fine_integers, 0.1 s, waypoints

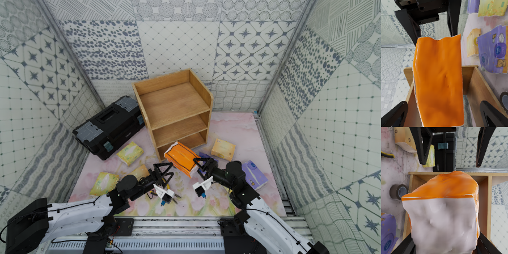R 216 -95 206, 54 82 -20, 13 15 98, 65. L 195 25 199, 58 -81 -5, -2 5 -100, 90. Camera -107 -65 881, 63 0 -78, 0 -100 0
21645,-9541,20630,6646,20919,17278,6454,19521,2500,19852,-6069,19192,-18198,9021

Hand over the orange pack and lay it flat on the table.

21245,-9342,20430,6074,20857,17381,2420,19721,2500,20052,-6069,19192,-18198,9052
